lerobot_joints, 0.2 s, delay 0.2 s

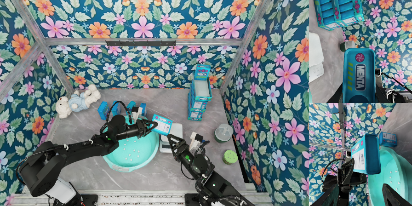R joints 45 23 13 7 11 79, 215 -138 236, 83 56 -6, 6 -20 -98, 69. L joints -42 92 48 36 29 -71, 291 -67 232, 32 -94 -13, -20 -20 96, 33. Camera -112 -61 905, 63 -1 -78, -1 -100 0
{"right_j1.pos": 45.2, "right_j2.pos": 22.9, "right_j3.pos": 13.3, "right_j4.pos": 7.3, "right_j5.pos": 11.2, "right_j6.pos": 79.2, "right_grip.pos": 74, "left_j1.pos": -41.8, "left_j2.pos": 91.8, "left_j3.pos": 47.7, "left_j4.pos": 36.2, "left_j5.pos": 28.8, "left_j6.pos": -71.1, "left_grip.pos": 36}

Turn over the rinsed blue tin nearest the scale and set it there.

{"right_j1.pos": 31.2, "right_j2.pos": 21.9, "right_j3.pos": 21.3, "right_j4.pos": -14.6, "right_j5.pos": -6.0, "right_j6.pos": 58.0, "right_grip.pos": 75, "left_j1.pos": -42.2, "left_j2.pos": 99.7, "left_j3.pos": 65.0, "left_j4.pos": 7.7, "left_j5.pos": 31.3, "left_j6.pos": -43.3, "left_grip.pos": 24}
